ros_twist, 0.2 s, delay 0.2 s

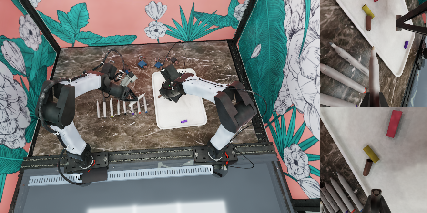R 302 -89 68, 31 29 -91, -49 -77 -41, 11. L 284 68 81, -12 -76 -64, -50 -51 70, 11. Camera -193 -45 888, 47 -1 -88, -6 -100 -2

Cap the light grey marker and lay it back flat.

right_twist: {linear: {x: 0.029, y: 0.055, z: -0.005}, angular: {x: 0.22, y: -0.07, z: -0.17}}
right_gripper: {position: 0.000}
left_twist: {linear: {x: 0.000, y: 0.000, z: 0.000}, angular: {x: 0.00, y: -0.01, z: -0.01}}
left_gripper: {position: 0.000}
